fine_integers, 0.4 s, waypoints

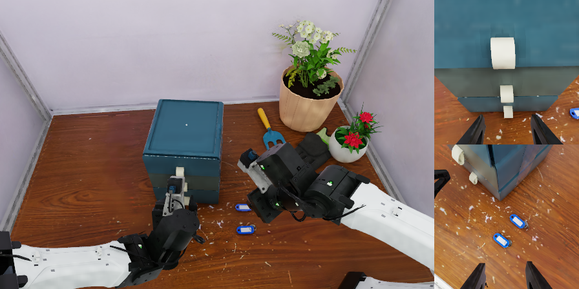R 226 -119 171, 46 32 -83, 57 -82 0, 38. L 270 62 119, 92 -14 -36, -16 -99 -1, 51. Camera -115 4 776, 65 -6 -76, -9 -100 0
22597,-11912,17078,-27157,-8540,-8380,3839,27018,6209,11900,25175,-2136,17281,5123

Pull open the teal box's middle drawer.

22551,-11894,17069,-27050,-8588,-8344,3770,31191,5487,10262,25117,-2181,17269,1116
